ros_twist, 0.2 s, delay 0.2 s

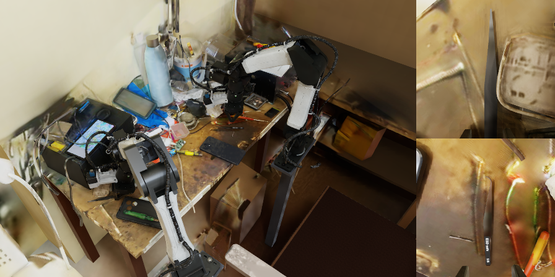R 262 -276 65, 5 3 -100, 56 -83 0, 34. L 387 222 14, 25 34 -91, 78 -62 -2, 24. Camera -270 593 1040, 40 -54 -74, -80 -60 0

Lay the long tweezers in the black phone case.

right_twist: {linear: {x: 0.000, y: 0.000, z: 0.000}, angular: {x: 0.00, y: 0.00, z: 0.00}}
right_gripper: {position: 0.026}
left_twist: {linear: {x: 0.005, y: -0.004, z: -0.010}, angular: {x: -0.05, y: -0.04, z: 0.00}}
left_gripper: {position: 0.000}
